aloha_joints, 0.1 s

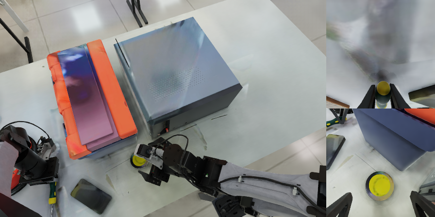R joints 43 77 25 16 -3 -3, 248 25 77, 54 60 -59, 74 -67 0, 90. L joints 16 122 90 -70 -7 26, 323 348 24, -26 7 -96, -20 -98 -2, 23. Camera 135 15 713, 37 -16 -91, -40 -92 0
[0.274, 2.135, 1.564, -1.224, -0.127, 0.460, 0.25, 0.752, 1.349, 0.441, 0.285, -0.058, -0.054, 0.97]

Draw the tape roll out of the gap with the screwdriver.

[0.271, 2.153, 1.565, -1.268, -0.130, 0.457, 0.00, 0.752, 1.349, 0.441, 0.285, -0.058, -0.054, 0.98]
